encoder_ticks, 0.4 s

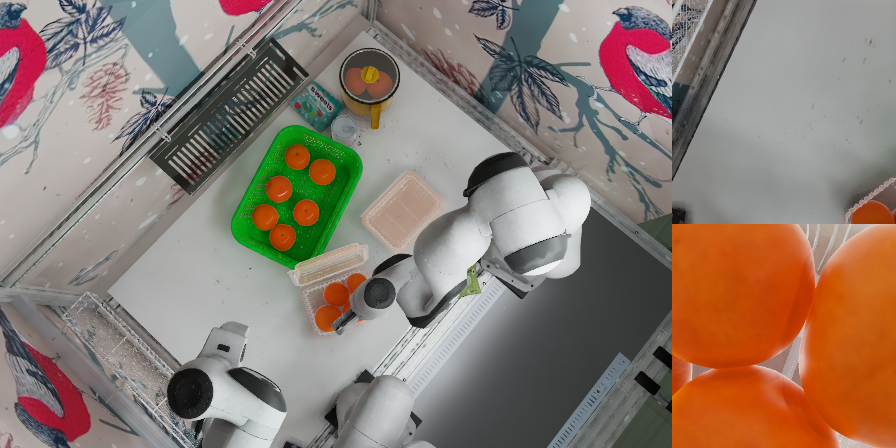R joints 49 18 13 -150 -15 173 128, 183 106 74, 2 12 -99, -13 -98 -12, 77. L joints 12 -46 4 -143 2 97 34, 299 396 452, 0 0 -100, 42 -91 1, 0. Camera 211 190 1523, 12 -14 -98, -74 -67 1
2605,2248,2199,346,1883,4017,3506,77,2182,1527,2090,424,2076,3155,2438,0

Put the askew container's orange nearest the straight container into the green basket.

2622,2297,2180,376,1876,4044,3512,78,2182,1527,2090,424,2076,3155,2438,0
